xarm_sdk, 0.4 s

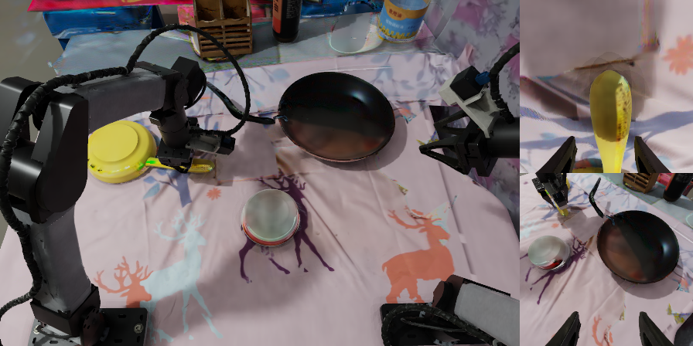R 255 -278 232, 46 60 -65, 79 -61 0, 55. L 346 168 32, 3 0 -100, -99 12 -3, 54. Camera -78 9 722, 49 -1 -87, -2 -100 0
right.set_servo_cartesian([255.3, -278.5, 232.4, -179.6, -49.3, 52.1])
right.set_gripper_position(500)
left.set_servo_cartesian([346.5, 167.8, 31.7, -178.5, 0.3, -96.9])
left.set_gripper_position(493)

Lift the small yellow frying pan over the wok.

right.set_servo_cartesian([255.3, -278.5, 232.3, -179.4, -49.2, 51.9])
left.set_servo_cartesian([343.3, 169.2, 18.8, -179.6, 1.2, -96.4])
left.set_gripper_position(498)
